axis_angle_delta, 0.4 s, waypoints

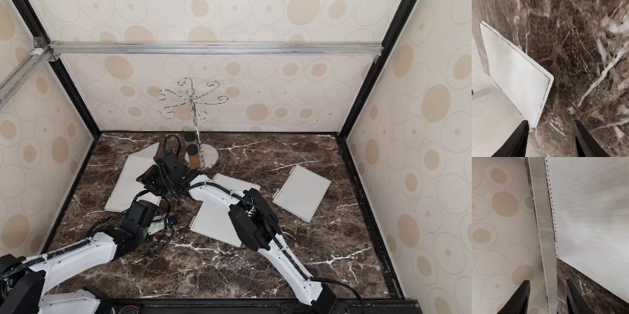R 398 251 114, 26 82 -50, -18 -47 -86, 39. L 281 240 55, 64 17 -75, -73 -16 -66, 49. Camera -124 -57 886, 64 -2 -77, -1 -100 1

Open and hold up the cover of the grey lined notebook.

right position: 0.0 0.0 0.0; rotation: 0.74 -0.66 0.11 0.4; gripper: 4.0
left position: 1.4 0.5 -0.8; rotation: -0.04 -0.08 -1.00 3.0; gripper: 5.0
